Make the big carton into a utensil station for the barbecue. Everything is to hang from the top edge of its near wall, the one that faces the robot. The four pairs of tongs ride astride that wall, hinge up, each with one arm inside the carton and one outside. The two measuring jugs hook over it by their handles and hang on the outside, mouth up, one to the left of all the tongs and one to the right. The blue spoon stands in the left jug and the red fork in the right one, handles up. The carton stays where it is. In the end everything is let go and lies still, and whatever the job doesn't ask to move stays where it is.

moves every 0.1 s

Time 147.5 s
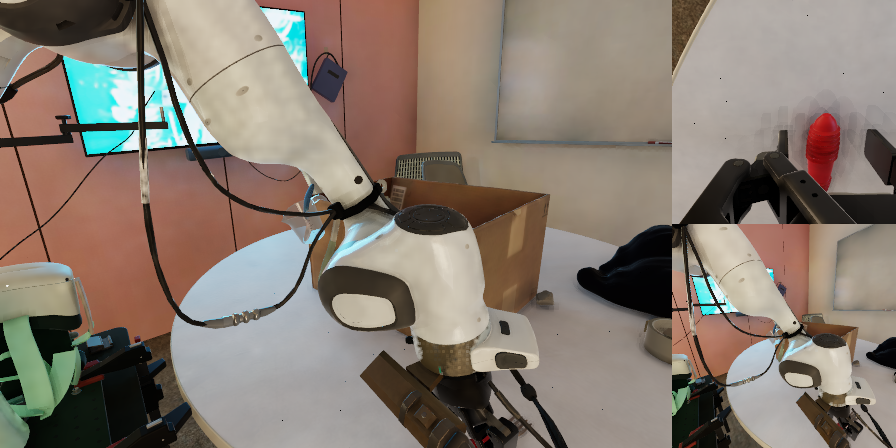C517 R541614347520597511453499588060e443473344

R503505501
R503502501
R502500501
R502500500
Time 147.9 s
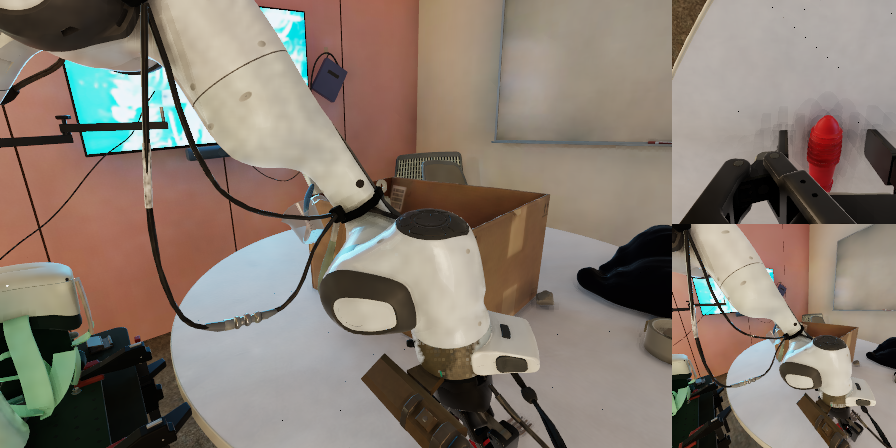C517 R542615347520597511453500588060e444474344

hold
hold
R501501500500500500460
R500501500500500500460
R500500500500500500460
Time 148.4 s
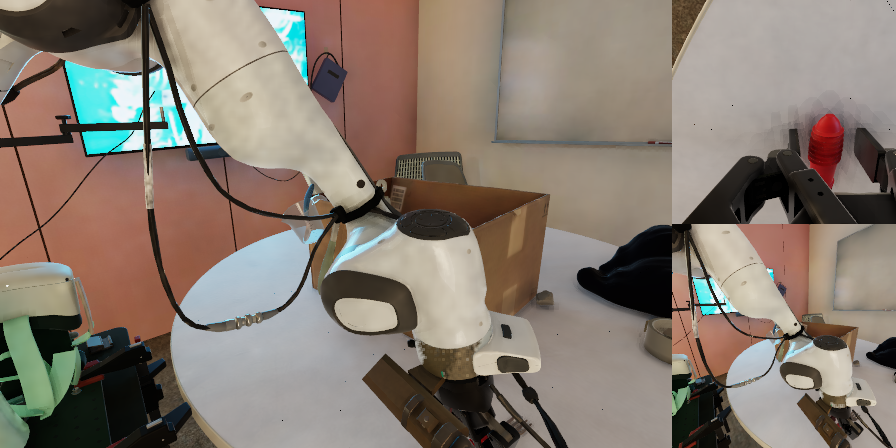C517 R542615347520597511453500588042e444474344

R500500500500500500460
R500500500500500500464
R500500500500500500473
R500500500500500500474
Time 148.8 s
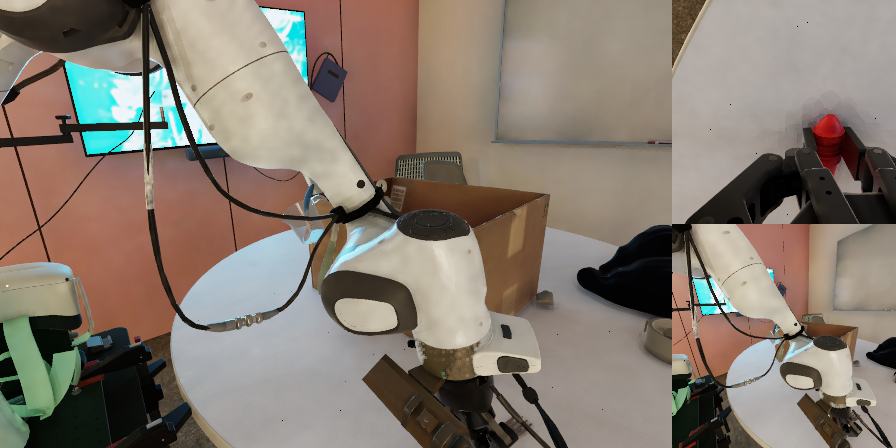C517 R542615347521597511453500588026e444474344

R500500500500500500474
R500500500500500500474
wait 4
R500487500501502501490
R500473500502504502490
R498465502505511505490
R495460503508517508490
R492457506510521511490
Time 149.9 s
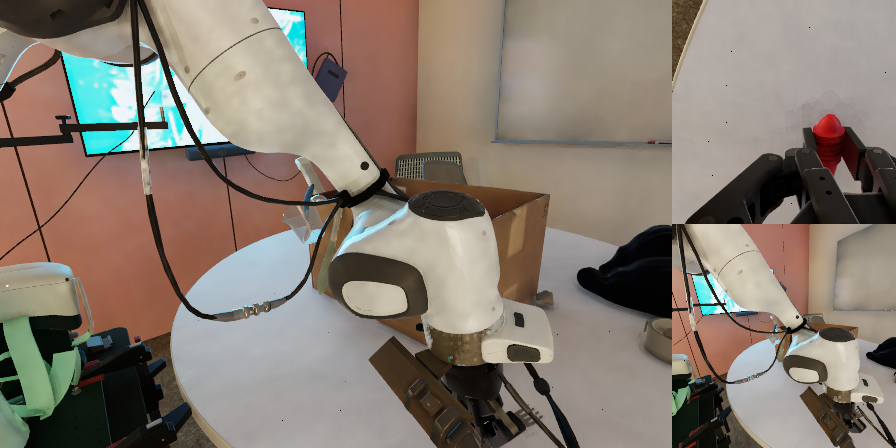C517 R544608347519597515462494592026e442471344

R490457508510523512490
R489458511511524513490
R488458513511524513490
R487458515511524513490
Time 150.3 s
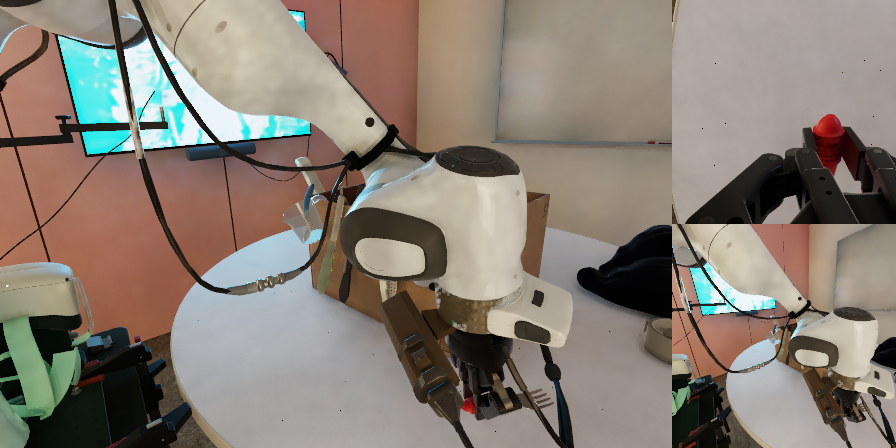C517 R543597350513597523485479597026e438466343

R486457515510524513490
R486456517511524513490
R485455518511524514490
R485455519511524514490
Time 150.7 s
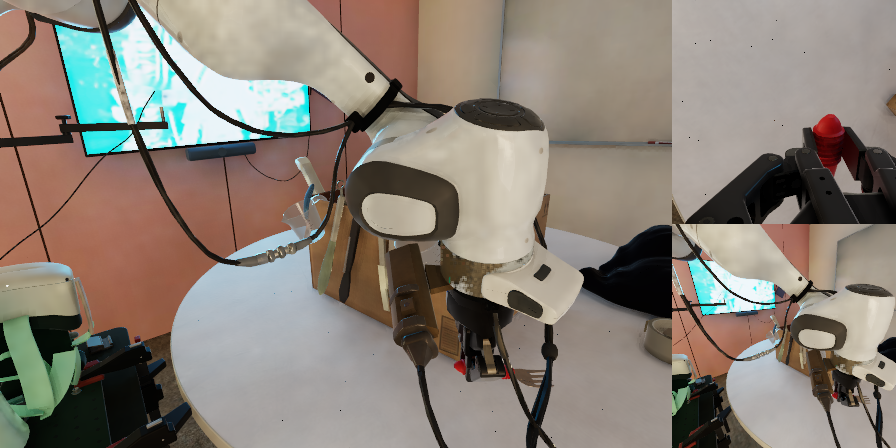C517 R542587354509595531506469595026e435462343

R485454520511524514490
R485454521511524514490
R485454522512524514490
R485454522512524514490
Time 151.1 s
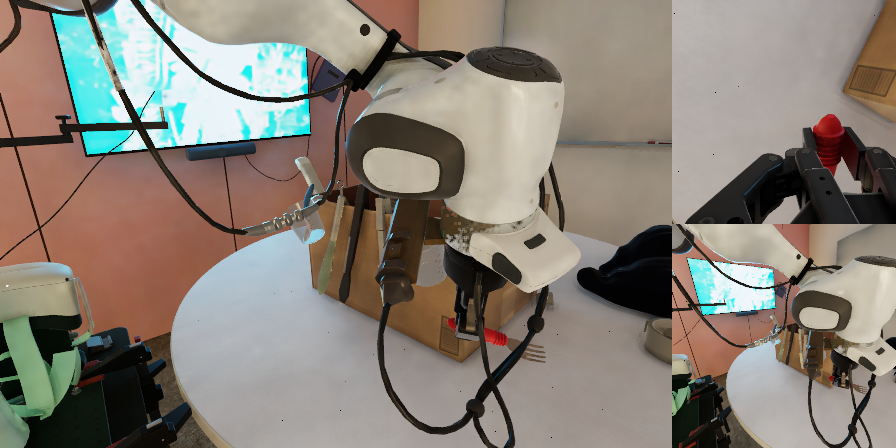C517 R541574361507590542534458584026e430458342

R484455522512524515490
R484455523512523515490
R484455523513523515490
R485455524513523514490
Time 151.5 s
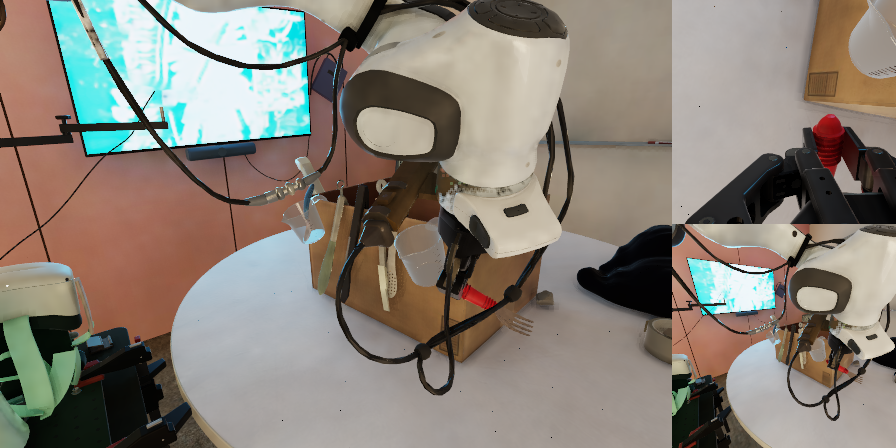C517 R540561368508585553556453568026e426454342

R484455524513523514490
R483456524513523515490
R481457524513523515490
R479459524514523515490
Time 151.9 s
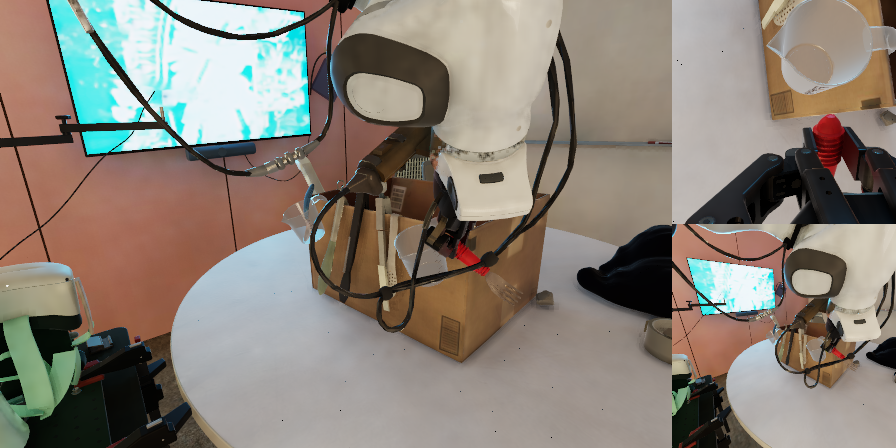C517 R541549376513578562574451546026e422451341

R478460524514523515490
R478461523514522515490
R478461523515522515490
R479462523515522515490
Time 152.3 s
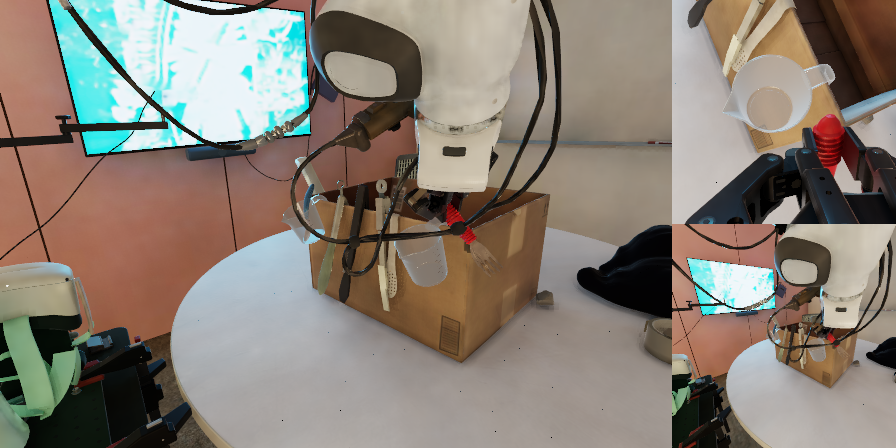C517 R540537383519569570586455522026e416447341

R480464522515523514490
R482467521514523514490
R482469520514523514490
R482472519515523514490
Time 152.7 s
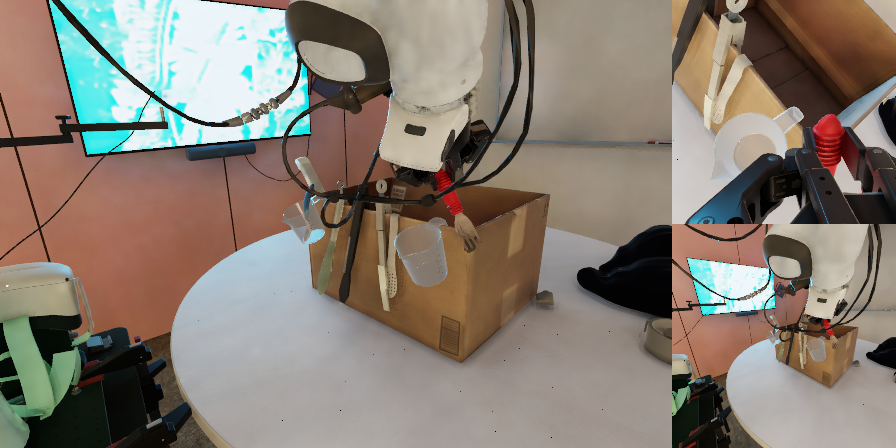C517 R539527389528560575593462496026e410444341

R483474518515523514490
R483478516515522514490
R483480515516522514490
R484484513516522514490
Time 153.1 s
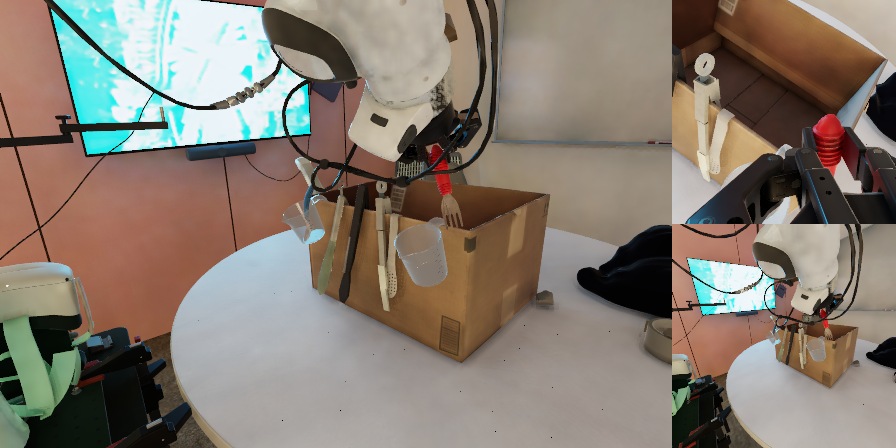C517 R539520395539551577592474470026e404442341

R484488511517521514490
R485493509517520513490
R485496507517520513490
R486500504516518512490
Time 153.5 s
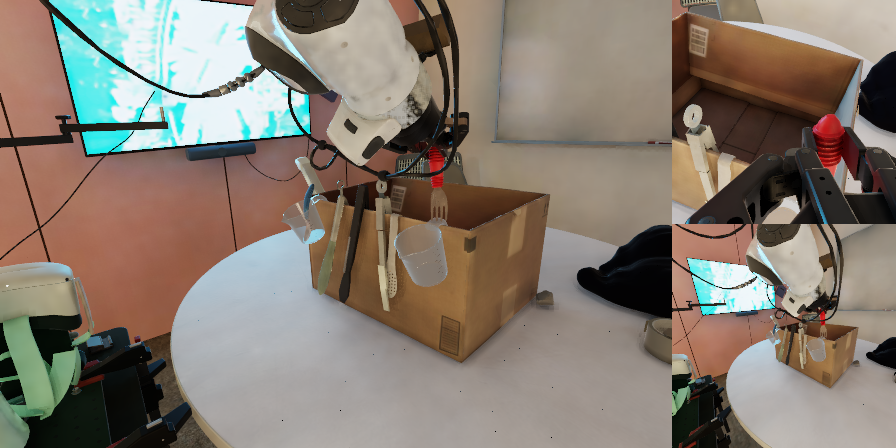C517 R539517397549543576587488451026e401441342

R486502503514516511490
R486502501510510509490
R486500501506506507490
R487498500504503505490
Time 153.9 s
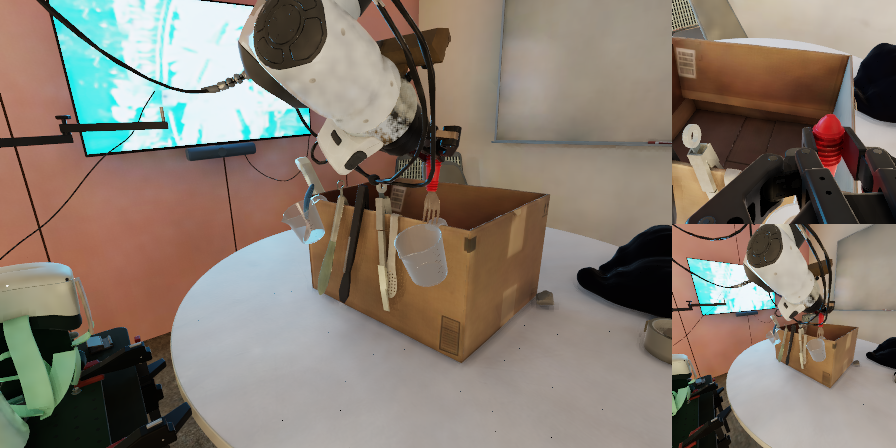C517 R539519398555538574580499441026e400440342

R488496501503502504490
R488496501502502504490
R488497501502501504490
R489497501502501503490
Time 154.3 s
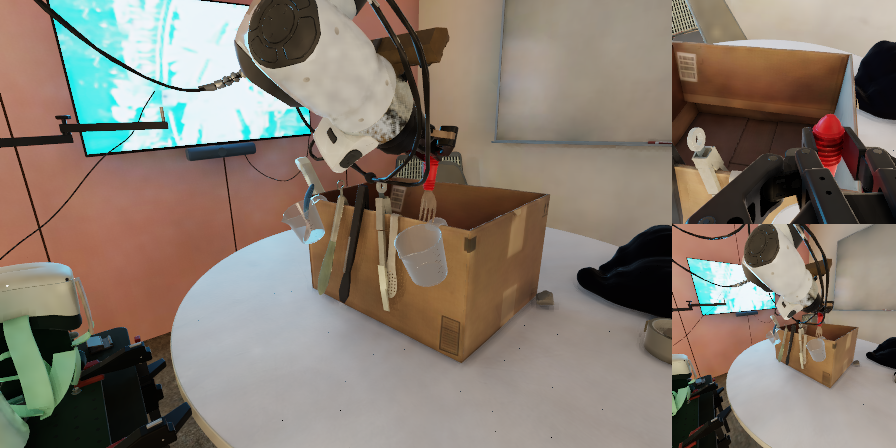C517 R537518398555538574580501440026e399440342

R491498500
R495499499
R498500499
hold
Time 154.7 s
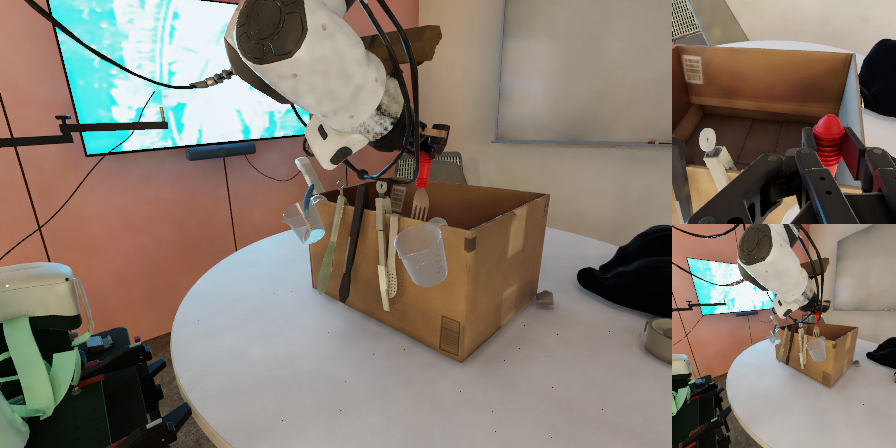C517 R535518398555538574579503439026e396439341

R502502500
R502502500
R502501501
R502501501
R502501501
R502501500
R503501500
R502501500
R503515500498499499490
R504529499497499498490
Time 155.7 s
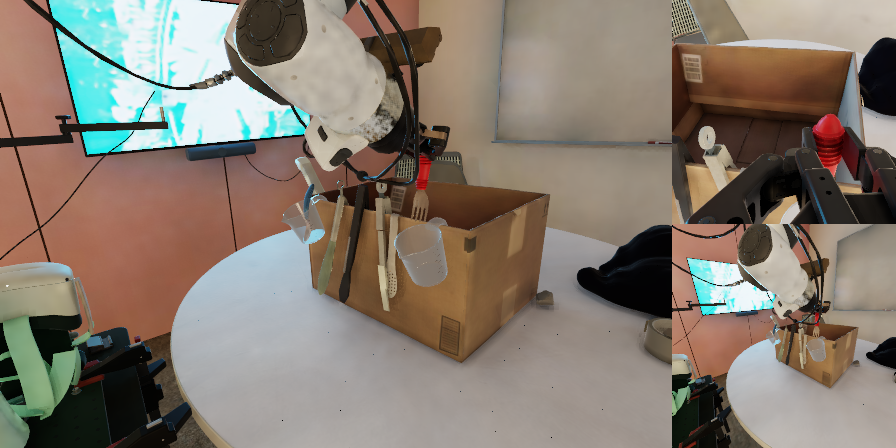C517 R535519398555539574579503439026e397439341

R505542500497499497490
R506548501498500497490
R505543502
R504537503
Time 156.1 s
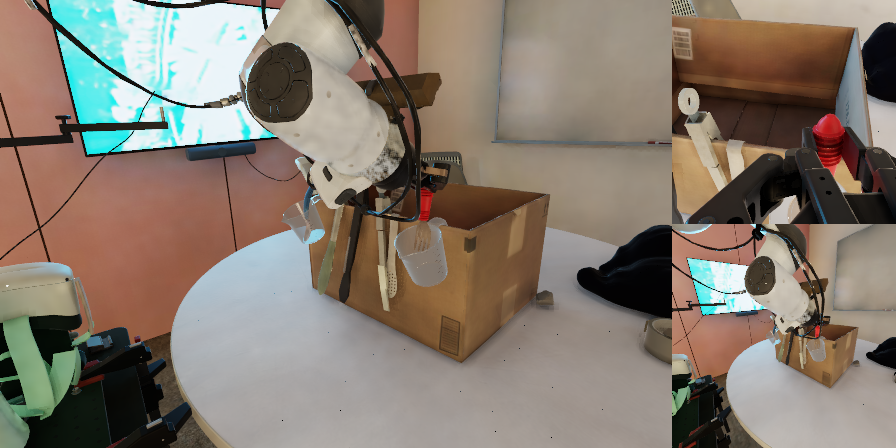C517 R536533398555541572579500439026e403442343

R504528503
R504520503
R505515503
R505508502
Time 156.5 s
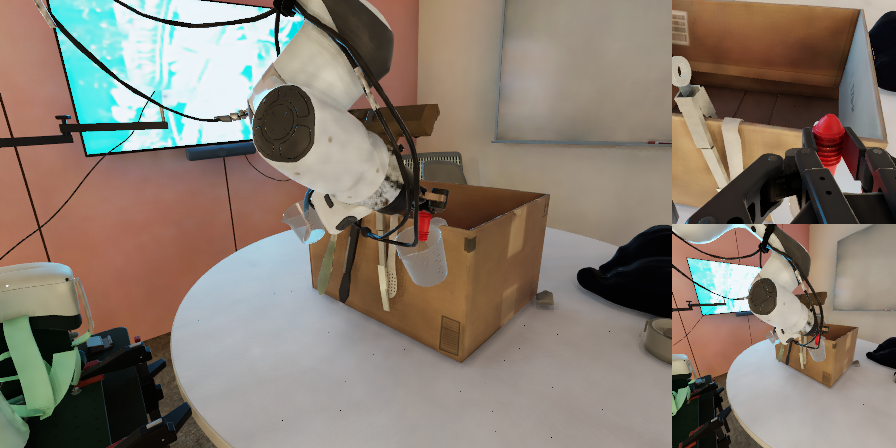C517 R536541398555541572580500439026e408443345

R505506502
R506505502
R506505502
R506506502
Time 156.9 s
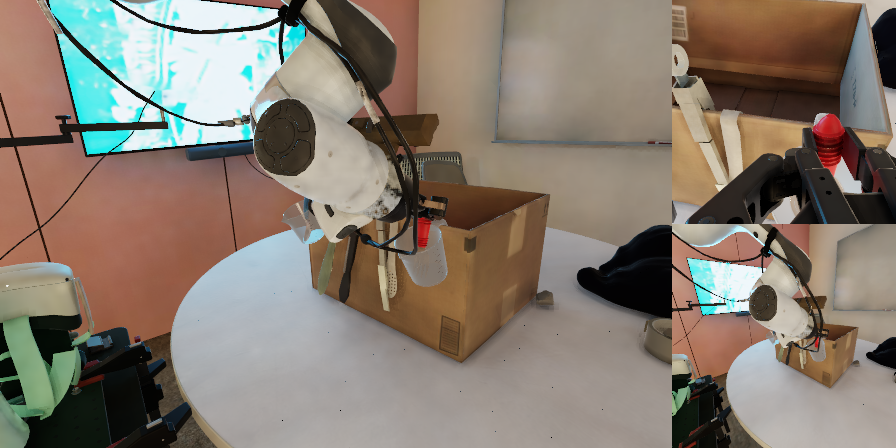C517 R536544398555541572580500439026e409444345

R506506502
R506504502
R506503502
R506502501
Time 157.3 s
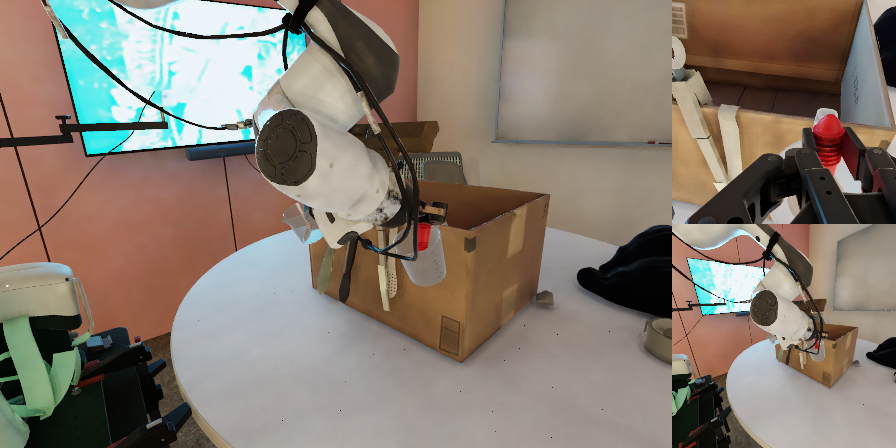C517 R536545399555541573580500440026e410445346

R506500501502500498514
R505499501
R505499501
R505498501501500498496
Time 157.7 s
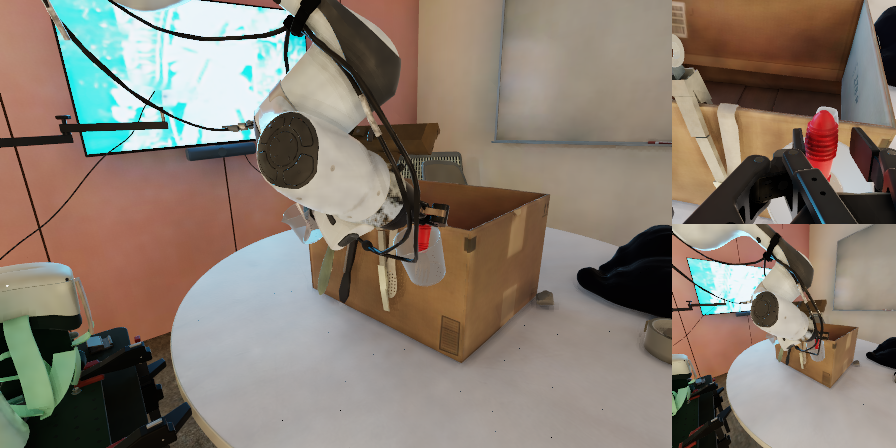C517 R536546399555541573580500440040e411445346

R505498501501500498489
R504498501501500498492
R503499500
R502500499
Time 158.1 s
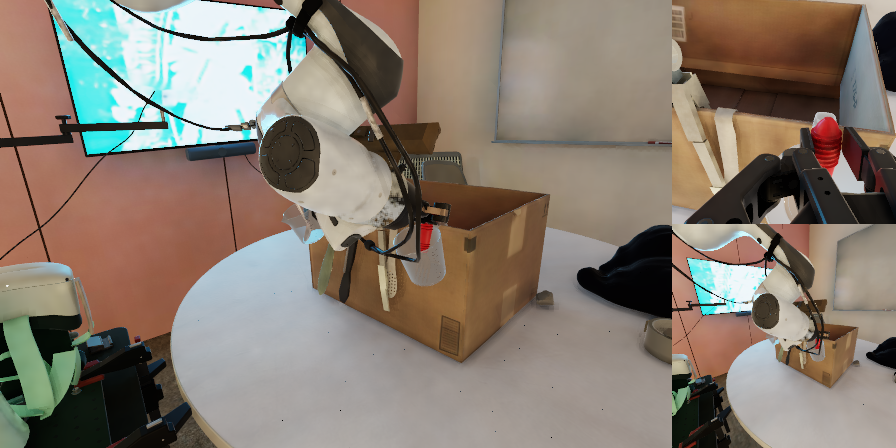C517 R537545399556539573580499440029e411445346

hold
hold
hold
hold
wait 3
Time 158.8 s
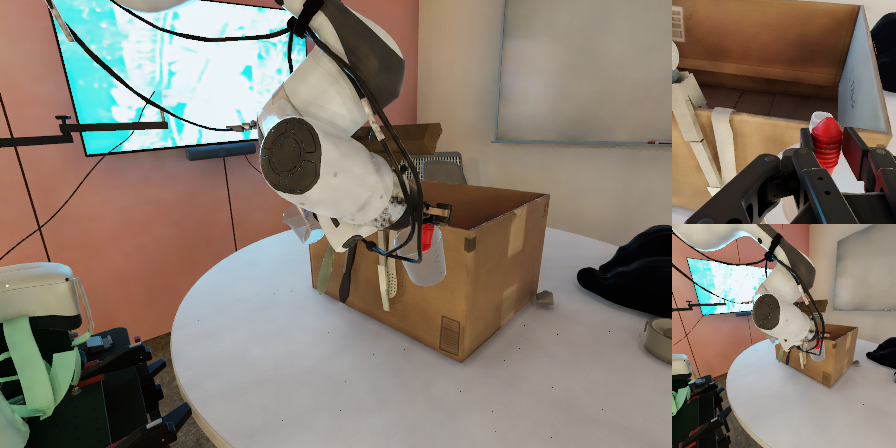C517 R538545399556539573580499439029e412445346

R499500501500500500511
R499500501500500500511
R499500501500500500508
hold
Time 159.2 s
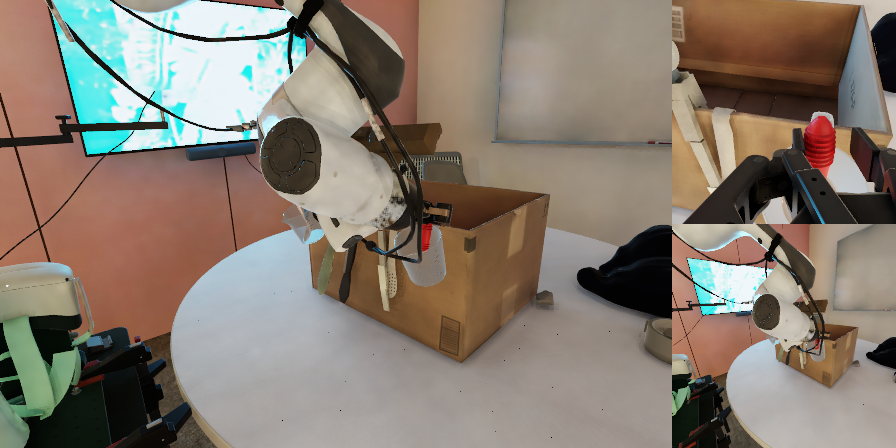C517 R538545399556539573580499440041e412445346

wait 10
R497490496
R494480492
R488463486
R482450480
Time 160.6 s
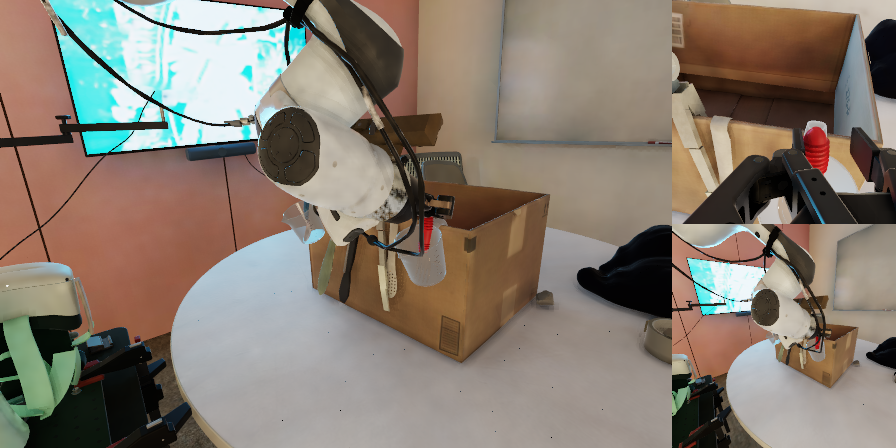C517 R538541397557538573580498439041e409444344

R476440476500499502540
R472436473500500502540
R475454480500500503540
R479474487499500503535
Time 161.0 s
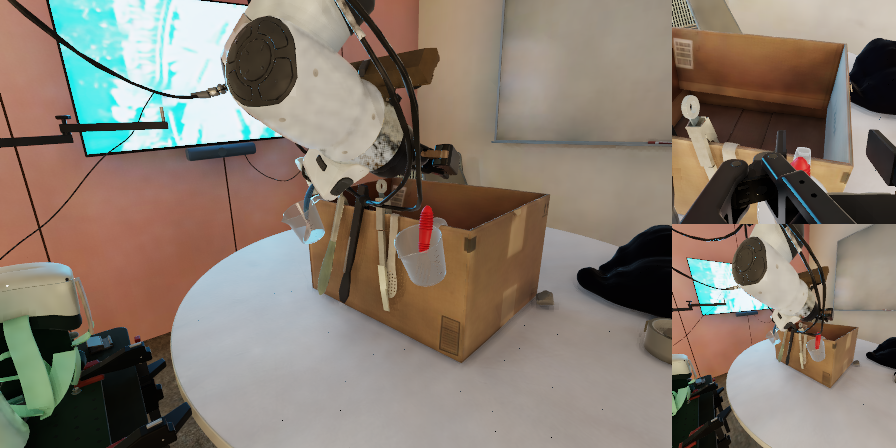C517 R535525392557537574580498440063e398440340

R484493494499500503525
R488504497498500504516
R491506498498500504507
R493504498499500503500
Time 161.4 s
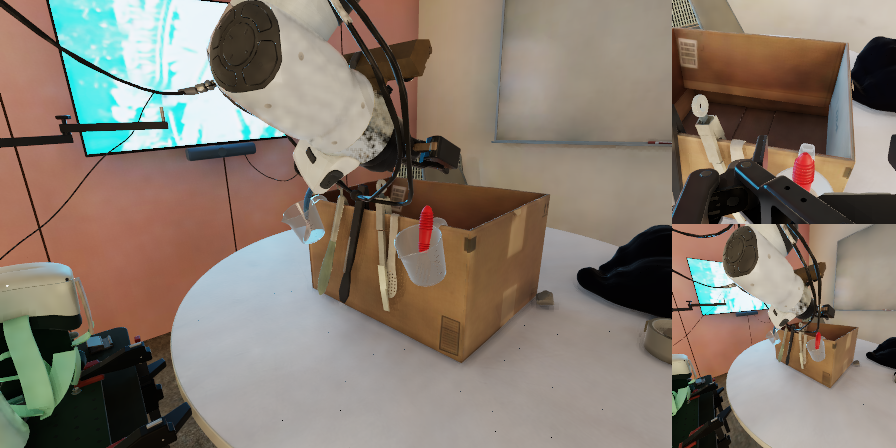C517 R532523390556538573580499440088e395439339

R495501499
R496499499
R497498500
R498497500
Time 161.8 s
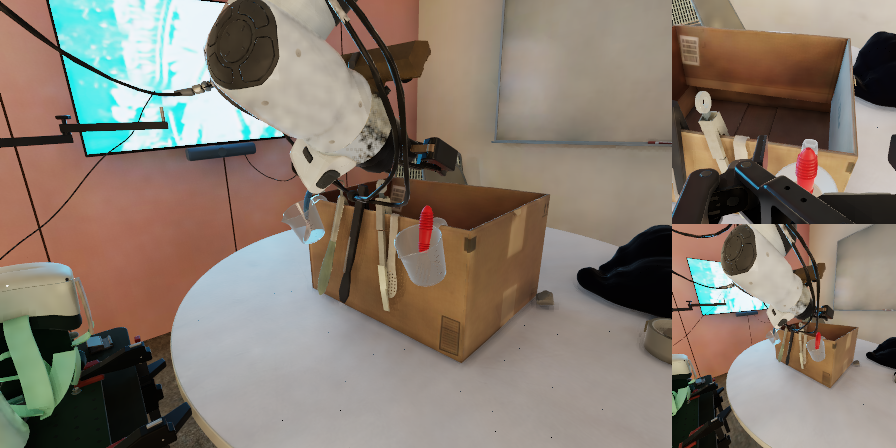C517 R531523390556539573580500440088e394438339

R499498500
hold
hold
hold
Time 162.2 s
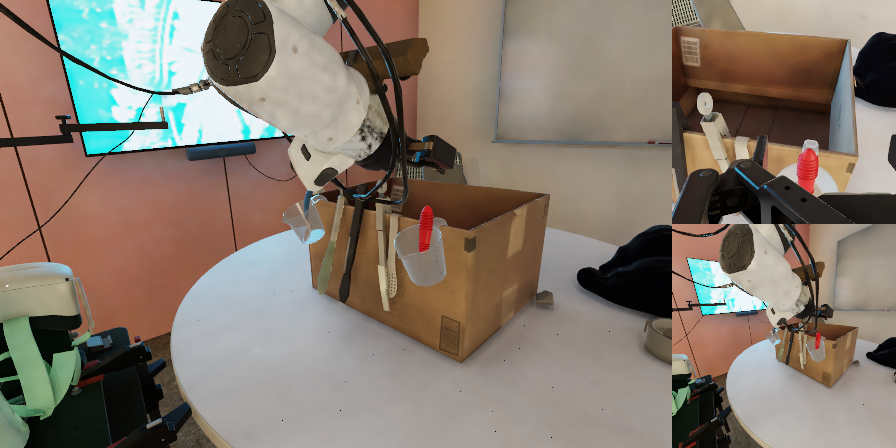C517 R531523390556539573580500439088e394438339

hold
hold
hold
hold
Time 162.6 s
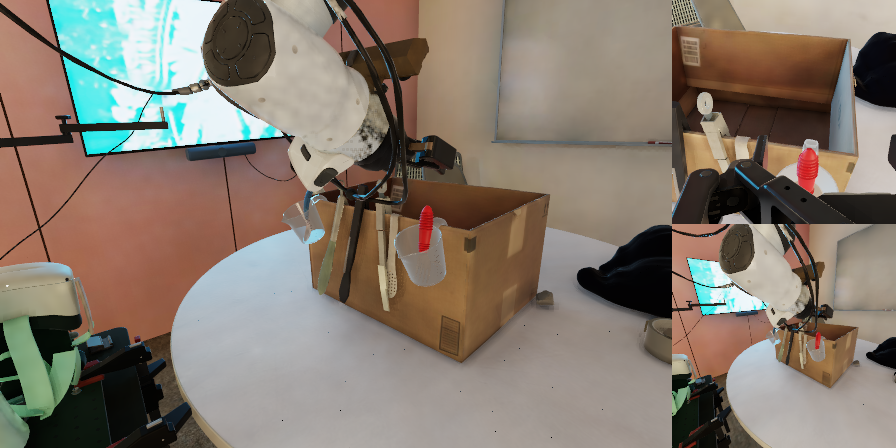C517 R531523390556539573580500439088e394438339

hold
hold
hold
hold
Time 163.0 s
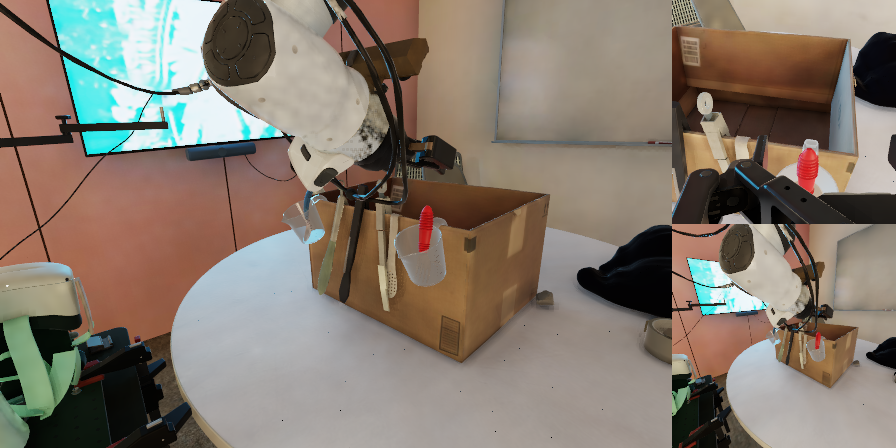C517 R531523390556539573580500439088e394438339

hold
hold
hold
hold
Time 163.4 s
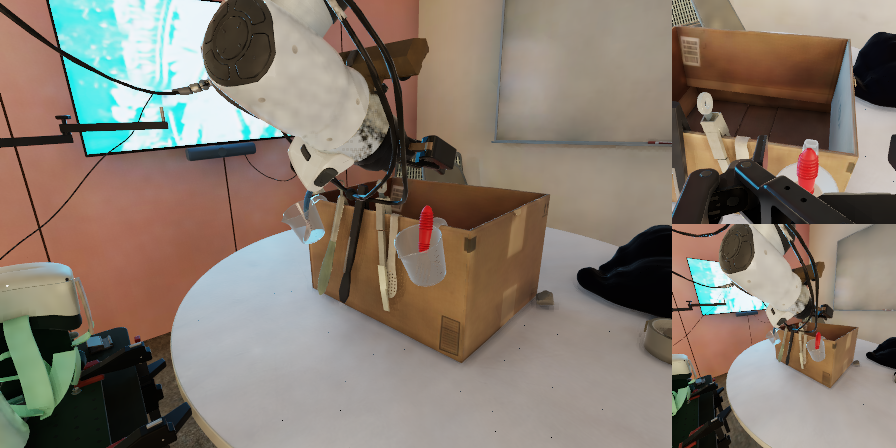C517 R531523390556539573580500439088e394438339

done
